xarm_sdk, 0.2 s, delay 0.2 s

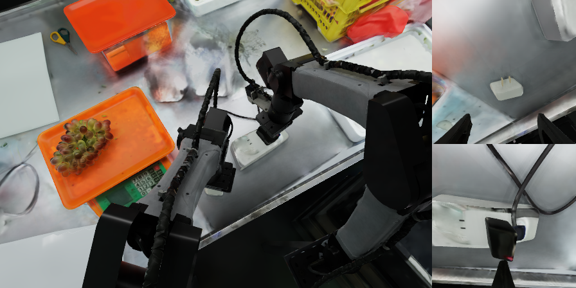R 338 -232 99, -2 -3 -100, 24 -97 3, 0. L 273 -20 79, -8 -2 -100, -60 -80 6, 73. Camera 137 26 729, 33 -14 -93, -39 -92 0
right.set_servo_cartesian([337.7, -231.5, 98.7, 178.4, 1.5, 13.6])
right.set_gripper_position(0)
left.set_servo_cartesian([272.9, -19.6, 78.6, 176.5, 2.8, -36.9])
left.set_gripper_position(670)

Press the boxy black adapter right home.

right.set_servo_cartesian([344.5, -226.1, 98.0, 180.0, 0.7, 15.3])
left.set_servo_cartesian([265.4, -17.9, 71.6, 176.2, 4.9, -36.9])
left.set_gripper_position(660)
